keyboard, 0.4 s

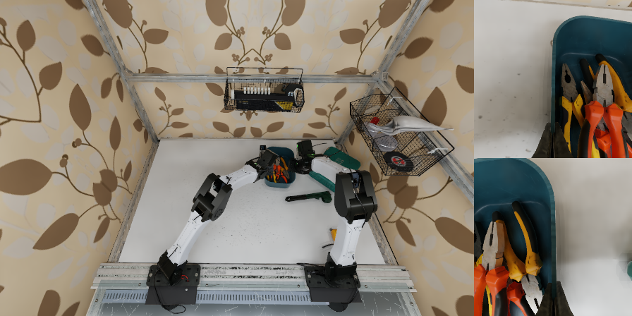R 295 837 603, -6 87 49, 98 15 -14, 3. L 139 835 612, 21 71 67, 98 -16 -14, 3. Camera 896, 0 78 63, 100 1 0

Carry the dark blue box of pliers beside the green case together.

R> x3 L> a1 x3
